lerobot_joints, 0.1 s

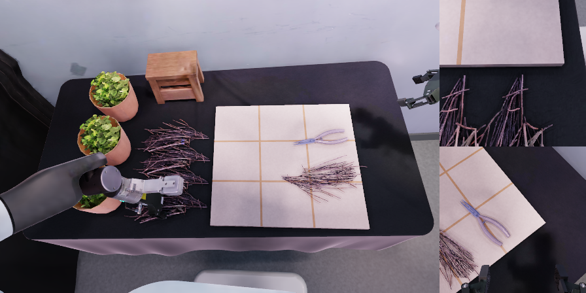R joints 112 61 -116 -65 57 28 61, 554 -343 277, 33 48 -81, 82 -58 -1, 69. L joints -94 65 132 -101 -36 13 -36, 319 261 21, 3 -39 -92, -100 -7 0, 51. Camera 137 9 866, 40 12 -91, 8 -99 -10
{"right_j1.pos": 111.8, "right_j2.pos": 61.0, "right_j3.pos": -116.5, "right_j4.pos": -65.1, "right_j5.pos": 57.0, "right_j6.pos": 27.6, "right_j7.pos": 61.0, "right_grip.pos": 99, "left_j1.pos": -93.6, "left_j2.pos": 65.0, "left_j3.pos": 132.0, "left_j4.pos": -101.3, "left_j5.pos": -35.9, "left_j6.pos": 12.6, "left_j7.pos": -35.6, "left_grip.pos": 73}

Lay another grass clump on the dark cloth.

{"right_j1.pos": 111.8, "right_j2.pos": 61.0, "right_j3.pos": -116.5, "right_j4.pos": -65.1, "right_j5.pos": 57.0, "right_j6.pos": 27.6, "right_j7.pos": 61.0, "right_grip.pos": 99, "left_j1.pos": -93.2, "left_j2.pos": 65.0, "left_j3.pos": 131.9, "left_j4.pos": -101.2, "left_j5.pos": -35.9, "left_j6.pos": 12.4, "left_j7.pos": -35.3, "left_grip.pos": 89}
